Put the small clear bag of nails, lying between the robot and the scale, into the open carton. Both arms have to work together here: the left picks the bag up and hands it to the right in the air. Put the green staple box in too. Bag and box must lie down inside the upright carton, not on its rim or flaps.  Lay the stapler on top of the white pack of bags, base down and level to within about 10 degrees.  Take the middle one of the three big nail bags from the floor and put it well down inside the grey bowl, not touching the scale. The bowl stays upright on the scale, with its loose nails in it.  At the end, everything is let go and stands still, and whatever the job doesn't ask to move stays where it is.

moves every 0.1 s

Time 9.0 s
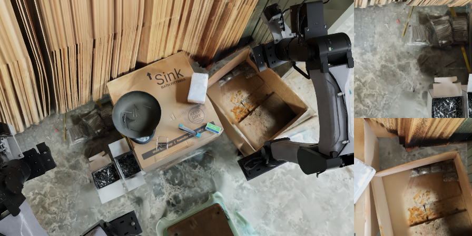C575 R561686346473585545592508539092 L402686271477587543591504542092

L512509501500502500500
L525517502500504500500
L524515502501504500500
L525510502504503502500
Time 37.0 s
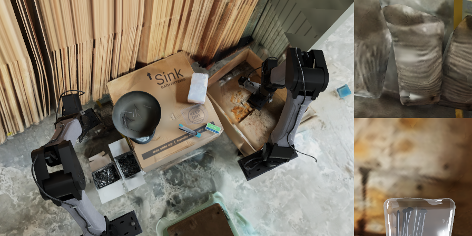C575 R586799343495600499569504572065 L408779316487596525582496558059

R493422496501496503500
R492424488498495503500
R489427480495495504500
R486427479495494504500
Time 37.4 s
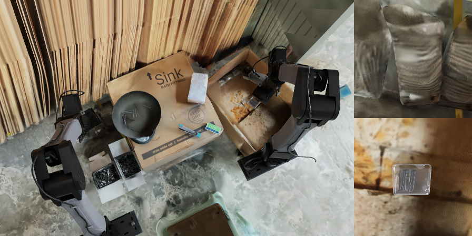C575 R585776343495600503567501574065 L408779316487596525582496558059

R479426477497493505500
R473427474498492506500
R463436463497492508500
R457444456497492508500
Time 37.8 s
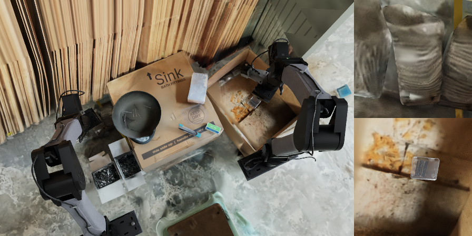C575 R577755337493600505560501580065 L408779316487596525582496558059

R457460455497494508500
R459471458498496508500
R463480460497499507500
R474489468496501506500
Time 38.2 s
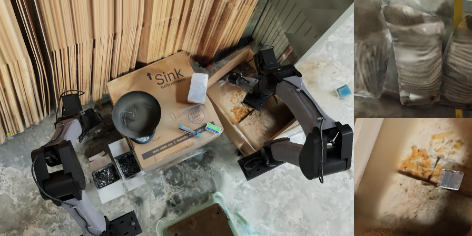C575 R565746327488599505552502585065 L408779316487596525582496558059

R475492468497501506494
R473493468498501506494
R466492464499499506500
R474492473499501506500
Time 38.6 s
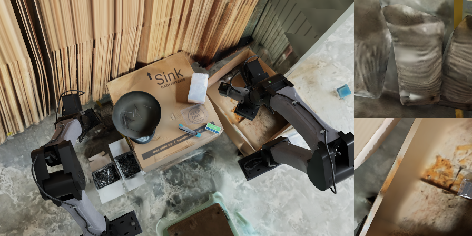C575 R555745318485599504547503588060 L408779316487596525582496558059

R475493474499503506500
R475494473499503505500
R473493471500501505500
R477493476500502505500
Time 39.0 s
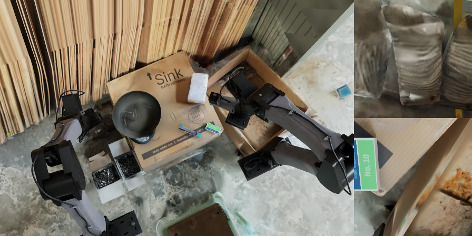C575 R547744309482598503544505590060 L408779316487596525582496558059

R487494485500504504500
R490495489500505503500
R490495490501504503500
R489494490501502503500
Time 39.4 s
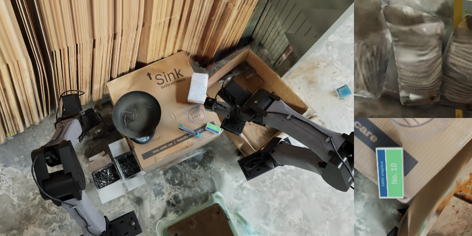C575 R543744305481598502545507589060 L408779316487596525582496558059

R491494493502502503500
R492494496503502503500
R493494497503502503500
R492493497503502503500
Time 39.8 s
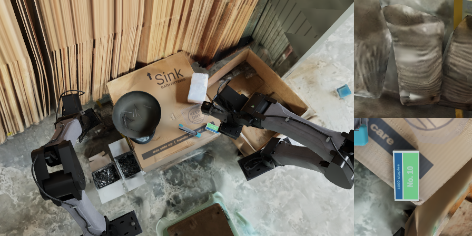C575 R541744302481598501544507589060 L408779316487596525582496558059

R492493497503502503500
R493493499503502503500
R495493502503502504500
R496493504503502504500
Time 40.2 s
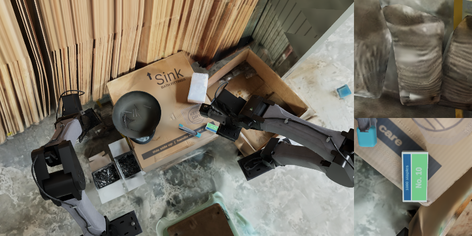C575 R540744300481598501545507589060 L408779316487596525582496558059

R497493504503501503500
R497493504503501504500
R497493504503501503500
R497494504503501503500
R497496504502501502500
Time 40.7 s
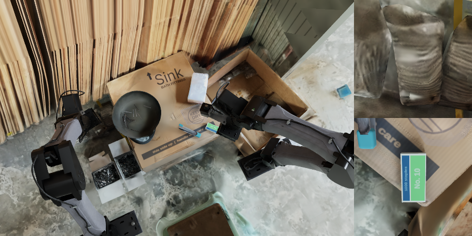C575 R539743300480598503545507589060 L408779316487596525582496558059

R497497503
R497497503
R497497503
R497497502
R498497502
R498498502
R498498501
R498498501
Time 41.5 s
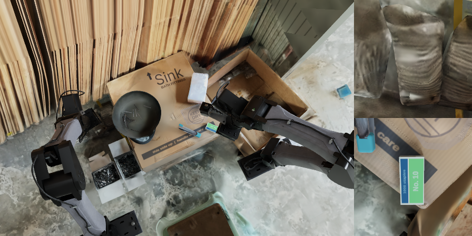C575 R539743301479598504545506589060 L408779316487596525582496558059

hold
hold
hold
hold
R496511502
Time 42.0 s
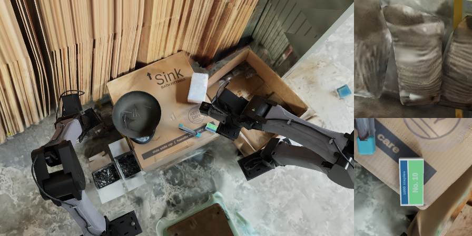C575 R538742301478597504545506589060 L408779316487596525582496558059

R491523503
R489535504
R492543501
R493541500499498498500
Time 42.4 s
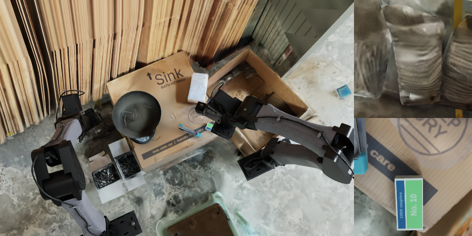C575 R535750303478597504546506589060 L408779316487596525582496558059

R493533500
R495524500
R498522498
R500522497
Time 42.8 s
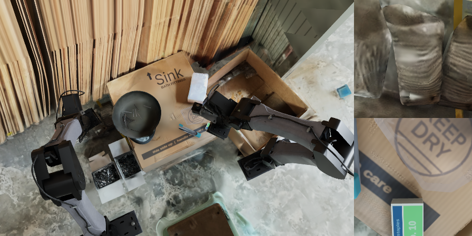C575 R532755305475597506545506589060 L408779316487596525582496558059

R503523495498499497500
R504523494498499497500
R505522493498499497500
R505521493498499497500
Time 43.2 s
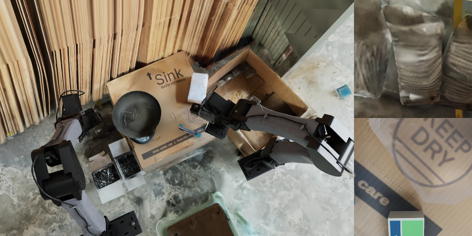C575 R531758305475597506545506589060 L408779316487596525582496558059

R505521493498499496500
R506519493498499496500
R507516493497499496500
R509514492497499496500
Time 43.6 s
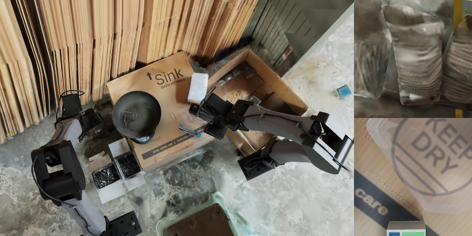C575 R530760306475597507545506589060 L408779316487596525582496558059

R509513492497499496500
R510513492497499496500
R510513491497499496500
R509511492497499496500
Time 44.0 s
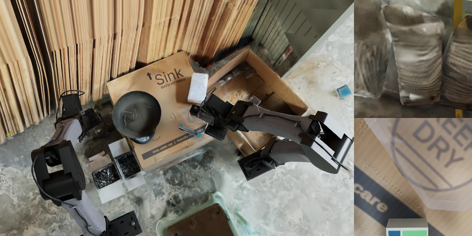C575 R532762305477597505545506589060 L408779316487596525582496558059

R505507495
R501503497
R500501498
hold
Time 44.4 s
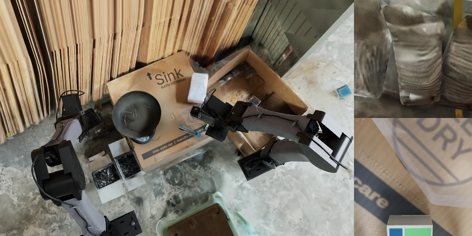C575 R532763304478597504545506589060 L408779316487596525582496558059

hold
hold
R500500499500500500460
R500500499500500500460
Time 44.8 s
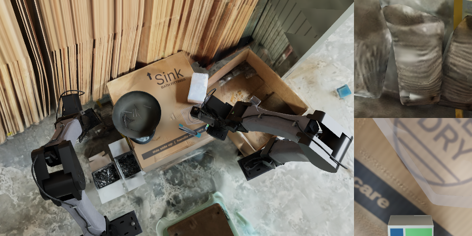C575 R532763304478597504545506589033 L408779316487596525582496558059

R500500499500500500460
R501500500500500500474
R500500500500500500475
R500500500500500500475
R504486502
R508473504
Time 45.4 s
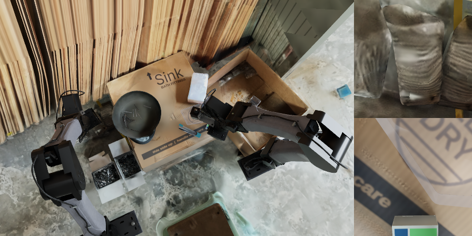C575 R533763303479598504545506589026 L408779316487596525582496558059

R519467511
R527464518
R533470519
R536482516498496500490
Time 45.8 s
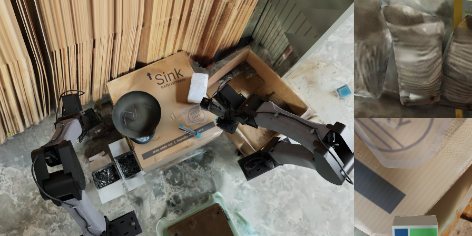C575 R541755310479597507549504587026 L408779316487596525582496558059

R536489514498494500490
R536493515498494501490
R535497514499493502490
R535501514499492502490
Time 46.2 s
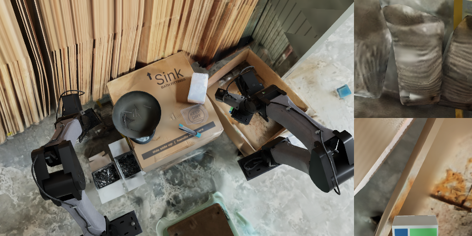C575 R554755318480598508551504586026 L408779316487596525582496558059

R534503512499492502490
R532511511498493502490
R530518510497493503490
R527521511498494503490
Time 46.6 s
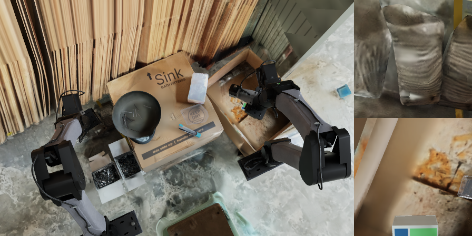C575 R567759321482598504552506585026 L408779316487596525582496558059

R520526513501496504490
R515531515503497504490
R510530513503498504490
R505533512504501504490
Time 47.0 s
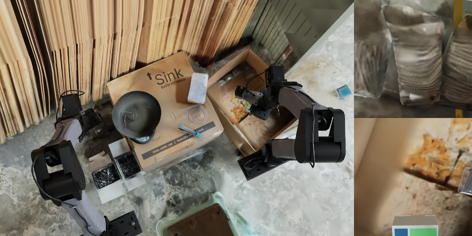C575 R574770323482598502552508585026 L408779316487596525582496558059

R500534513506503504490
R498533511505504504490
R497535511505505504490
R497536515506507504490
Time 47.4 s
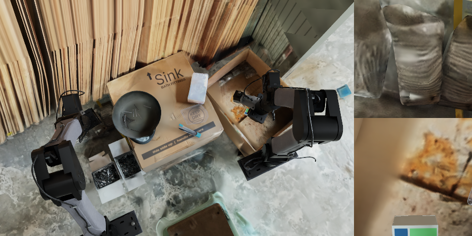C575 R574783322481598501553509584026 L408779316487596525582496558059

R496534514506508504490
R496534513506508503490
R495530516507507503490
R496528515506507503490
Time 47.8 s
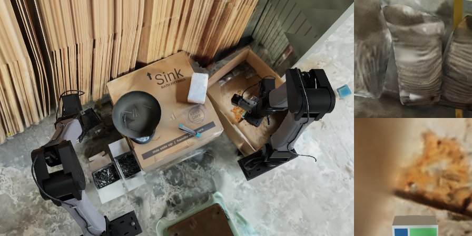C575 R574795322481598503558509581026 L408779316487596525582496558059

R496523514506506503490
R496519512506504503490
R496515510505503503490
R496512508503502503490
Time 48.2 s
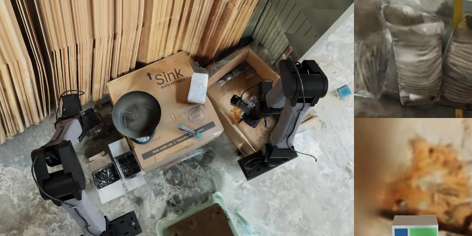C575 R574802324481598507561506579026 L408779316487596525582496558059

R496510506502501503490
R496509506502501503490
R496509506502501503490
R495509506502501503490
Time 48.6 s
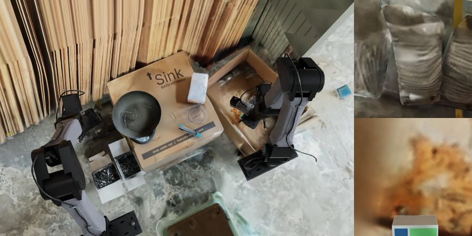C575 R574805324481598507561506579026 L408779316487596525582496558059

R495508507501501503490
R495505507501501503490
R496502508501501503490
R496501506501501503490
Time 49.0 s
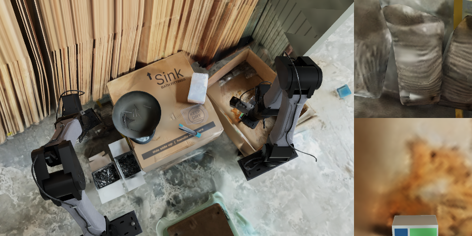C575 R574806324481598508561506579026 L408779316487596525582496558059

R496501504501501503490
R496501504500501503490
R496501503
R496501502
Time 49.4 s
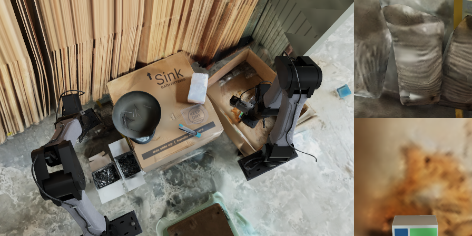C575 R574806326481598509562505579026 L408779316487596525582496558059

R496500501
R498500499
R499500498
hold
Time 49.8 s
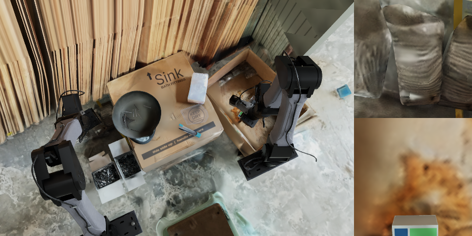C575 R573806326479597509562506578026 L408779316487596525582496558059

hold
hold
R500500499500500500520
R500500498500500500520
R500500498500500500517
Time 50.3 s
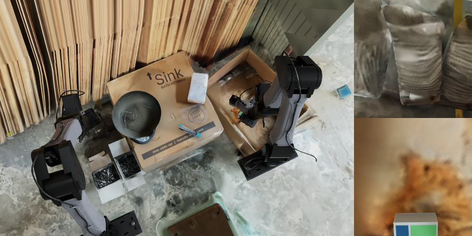C575 R573806326479597509562506578044 L408779316487596525582496558059

hold
hold
hold
R499485498
R498470498500499500500
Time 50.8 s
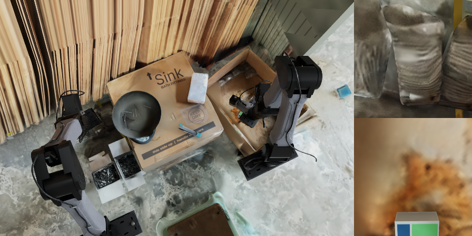C575 R573805326479597509562506578045 L408779316487596525582496558059

R496448499501498501500
R493434498501497501500
R492430491498497501500
R491432481494497501500
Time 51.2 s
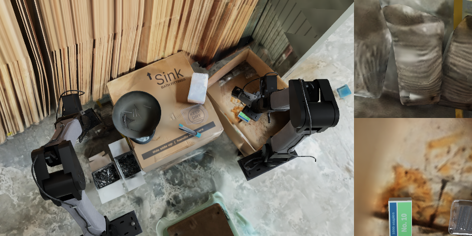C575 R571784330477596518560499580045 L408779316487596525582496558059

R491434474490497501500
R489433476490497502500
R482433473491497502500
R476435469492497502500
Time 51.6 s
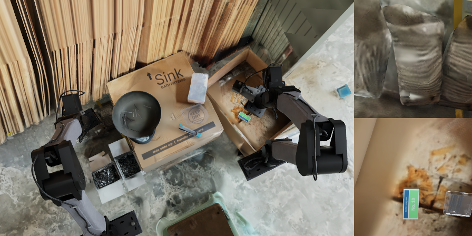C575 R566763328475595516557501582045 L408779316487596525582496558059

R466443462493497502500
R460449460494498502500
R461463463495500501500
R466472469496502501500
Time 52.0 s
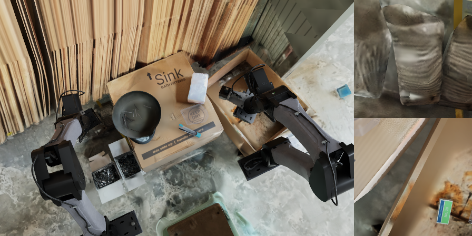C575 R551749316469595508547508588045 L408779316487596525582496558059

R471478477499505500500
R483482489502506499500
R480482493505506500500
R475482494506505501500
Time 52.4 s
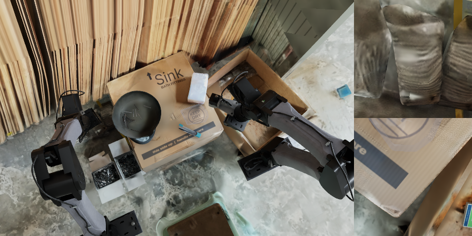C575 R542747307470595503547512588045 L408779316487596525582496558059

R466482491507503501500
R474483498507504502500
R472484501507506502500
R469484502508505503500
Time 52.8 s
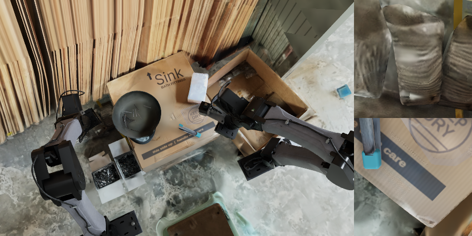C575 R535746300471596501545512588045 L408779316487596525582496558059

R464483500509503504500
R465483502509504506500
R475484508509505506500
R477484510509505506500
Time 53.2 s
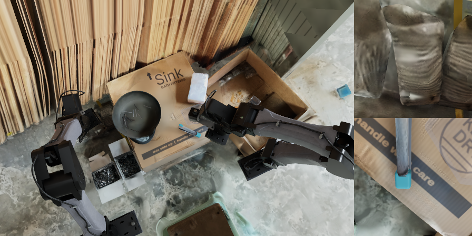C575 R528745296471596502545512589045 L408779316487596525582496558059

R478483510509504506500
R476483508508502506500
R478483509508502506500
R479484510508502506500
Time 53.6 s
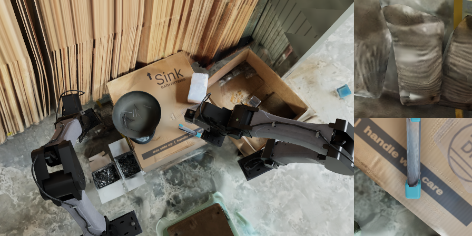C575 R524745295471596503545511589045 L408779316487596525582496558059

R480484509508502506500
R480484509508502506500
R480484509508501506500
R482484510508502506500
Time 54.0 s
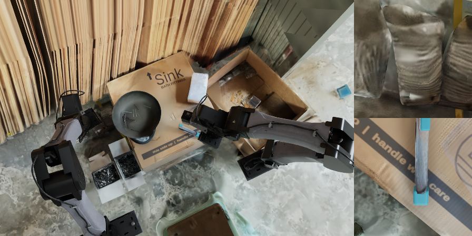C575 R521744294471596503545511589045 L408779316487596525582496558059

R485485511508502506500
R487485512508502505500
R488485512508501505500
R488485512508501505500
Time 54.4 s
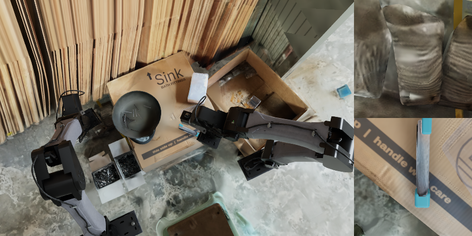C575 R521744294470595504545510589045 L408779316487596525582496558059

R488485512507501505500
R490487510506501505500
R493491507504501504500
R497496504503500502500
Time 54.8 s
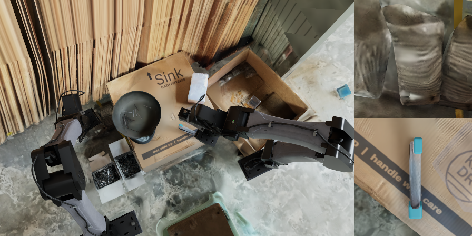C575 R518741297467594509546507589045 L408779316487596525582496558059

R499497501
R499497500
R500497499
R500498500
